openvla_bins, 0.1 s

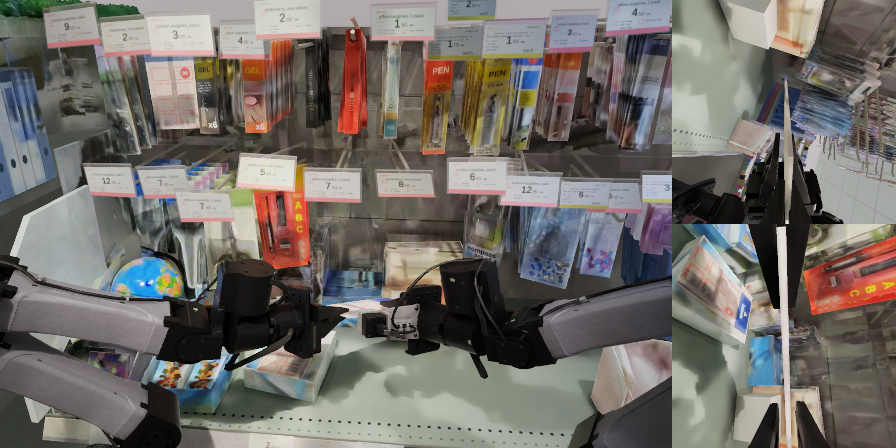R 86 142 808, -60 -4 80, 2 -100 -3, 14. L 8 142 776, 80 -3 59, -1 -100 -4, 3. Camera 642, 0 -93 -38

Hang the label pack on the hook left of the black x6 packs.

133 130 123 127 129 127 101 128 128 128 128 128 128 0
